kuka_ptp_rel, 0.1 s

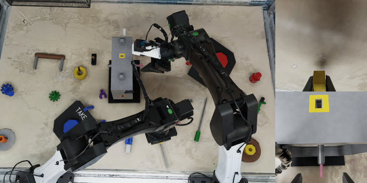R joints 20 122 109 -57 -41 -64, 408 -31 160, -1 70 -71, 100 3 1, 57. L joints -64 131 104 -66 12 -80, 162 -93 35, -21 -6 -98, 30 -95 -1, 14. Camera 33 -11 1002, 30 0 -95, 3 -100 1

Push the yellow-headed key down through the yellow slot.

R: GRIP(58.1)
L: PTP_REL {A1 0.07, A2 0.02, A3 -0.25, A4 0.12, A5 0.00, A6 0.07}
L: GRIP(0.0)
